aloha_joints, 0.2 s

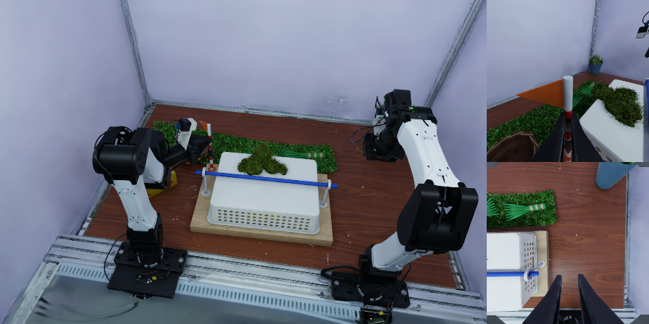R joints 2 74 76 -66 0 2, 292 -294 225, 43 0 -90, 0 -100 0, 26. L joints 6 90 19 70 50 1, 346 209 174, 71 -71 1, -71 -71 -1, 10. Camera -440 -13 882, 70 9 -71, 15 -99 1
[0.096, 1.572, 0.333, 1.222, 0.881, 0.022, 0.11, 0.036, 1.294, 1.327, -1.154, 0.001, 0.034, 0.28]

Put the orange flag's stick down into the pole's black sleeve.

[0.091, 1.591, 0.337, 1.238, 0.880, 0.018, 0.08, 0.036, 1.294, 1.327, -1.154, 0.001, 0.034, 0.28]
